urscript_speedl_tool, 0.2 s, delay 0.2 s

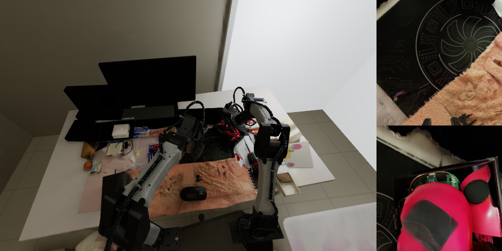R 218 750 573, -49 86 14, 76 34 55, 67. L 24 638 372, 30 86 41, 81 -1 -58, 17. Camera 804, -1 79 62, 100 2 0

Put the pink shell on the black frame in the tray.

speedl(in_tool([0.039, -0.039, -0.097, -0.14, 0.02, 0.06]), a=5) # right
rq_move(76) # right
speedl(in_tool([0.000, 0.000, 0.000, 0.00, 0.00, 0.00]), a=5) # left
rq_move(210) # left
